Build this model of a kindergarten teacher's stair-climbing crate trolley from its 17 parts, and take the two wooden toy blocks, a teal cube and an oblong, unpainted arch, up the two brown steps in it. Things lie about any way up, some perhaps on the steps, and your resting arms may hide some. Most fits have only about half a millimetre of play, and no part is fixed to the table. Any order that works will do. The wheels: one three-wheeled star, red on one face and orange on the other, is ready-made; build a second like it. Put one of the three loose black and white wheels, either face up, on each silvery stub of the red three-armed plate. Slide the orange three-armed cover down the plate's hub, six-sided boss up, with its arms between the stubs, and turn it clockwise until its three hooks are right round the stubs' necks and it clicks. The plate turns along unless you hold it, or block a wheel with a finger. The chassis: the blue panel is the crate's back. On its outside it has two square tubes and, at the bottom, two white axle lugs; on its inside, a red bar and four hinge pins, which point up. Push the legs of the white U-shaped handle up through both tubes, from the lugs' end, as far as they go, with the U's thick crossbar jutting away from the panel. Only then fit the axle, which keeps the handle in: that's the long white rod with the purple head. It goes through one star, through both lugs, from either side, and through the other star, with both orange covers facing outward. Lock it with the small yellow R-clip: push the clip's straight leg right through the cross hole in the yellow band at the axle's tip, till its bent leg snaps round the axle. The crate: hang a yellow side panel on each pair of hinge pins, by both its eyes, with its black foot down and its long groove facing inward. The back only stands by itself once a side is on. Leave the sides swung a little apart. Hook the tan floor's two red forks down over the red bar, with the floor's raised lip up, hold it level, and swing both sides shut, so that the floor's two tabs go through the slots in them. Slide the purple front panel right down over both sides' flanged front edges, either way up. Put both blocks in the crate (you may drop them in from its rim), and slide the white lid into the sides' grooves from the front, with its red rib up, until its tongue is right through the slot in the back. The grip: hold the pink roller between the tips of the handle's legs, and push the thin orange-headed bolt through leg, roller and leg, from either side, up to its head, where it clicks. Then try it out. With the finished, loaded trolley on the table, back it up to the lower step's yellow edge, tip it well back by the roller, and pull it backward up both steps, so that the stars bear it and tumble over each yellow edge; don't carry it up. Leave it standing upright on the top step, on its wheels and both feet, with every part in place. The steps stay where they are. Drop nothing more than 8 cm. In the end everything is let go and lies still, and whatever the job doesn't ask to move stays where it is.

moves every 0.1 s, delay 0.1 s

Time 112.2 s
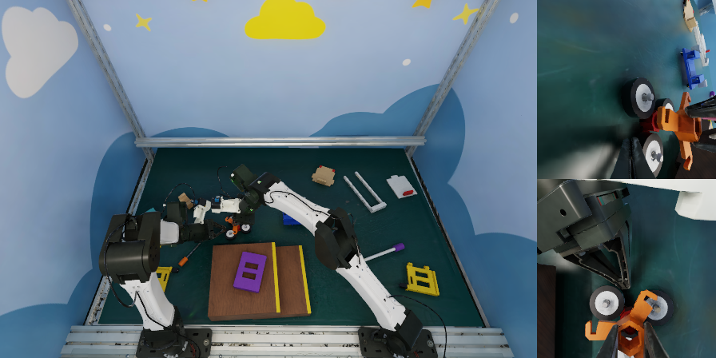C551 R464712373450587498497500600024 L456722372572557540567428481000

R501509501
R500509502
R501509501
R501509501
R501510501
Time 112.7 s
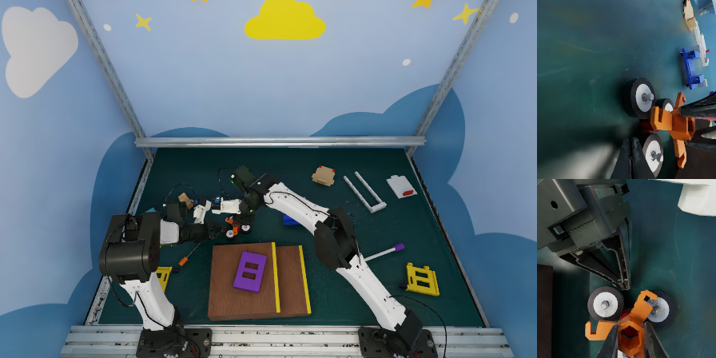C551 R464714373450586498497500600024 L456722372572557540567428481000

R501509501
R501508501
R501508501
R502508501
R502508500
R502509501
R501507501
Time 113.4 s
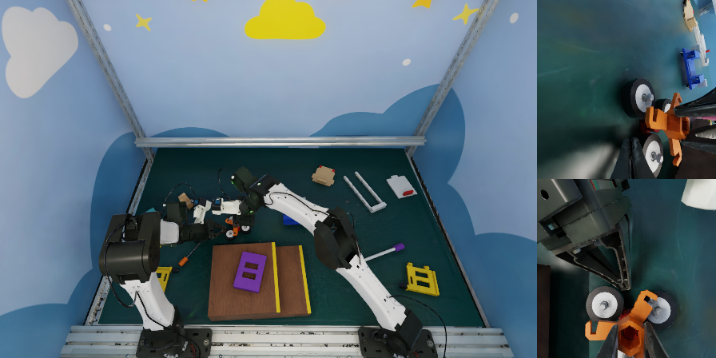C551 R464715373450587498497500600024 L456722372572557540567428481000

R501503501
R501503501
R501503501
R501502501
R501502501
R501502501
R501502501
R501502501
R501502500
R501502500
R501502500
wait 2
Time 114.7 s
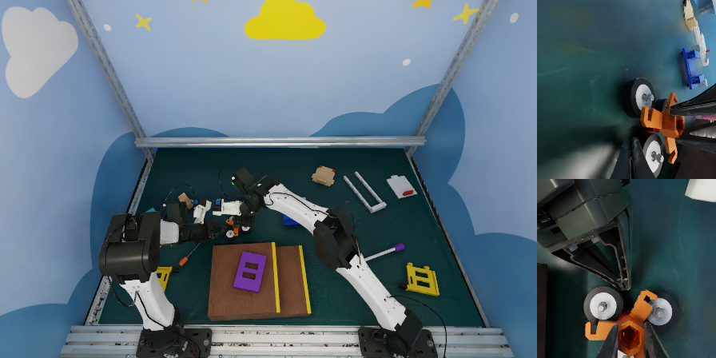C551 R464716373450586498496500600024 L456722372572557540567428481000

hold
R500502500
R500503500
R500505500
R500506500500500501490
R500507500
R500505500
R500503500
R500503500
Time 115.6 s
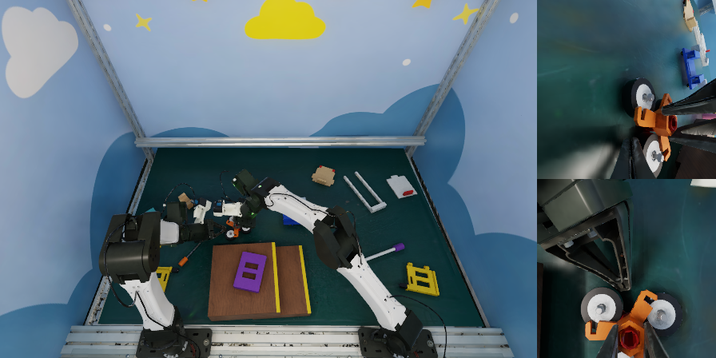C551 R464718373448586498496500600024 L456722372572557540567428481000

R500503500
R500503499
R500503499
R501502500
R501503500
R501503500
